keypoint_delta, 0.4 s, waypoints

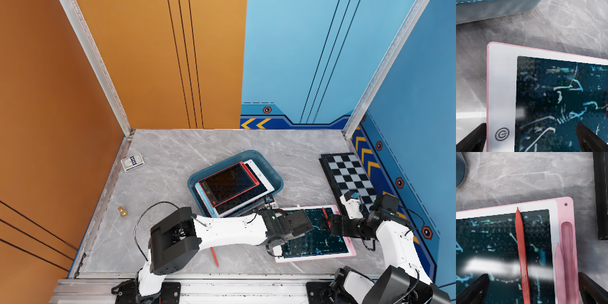R 391 803 330, -28 86 42, 96 29 4, 95. L 189 785 309, 31 86 41, 91 -39 13, 94. Camera 875, 0 77 64, 100 0 0

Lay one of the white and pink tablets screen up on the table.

R501544490501505487490510471 L496552499481514505485496500
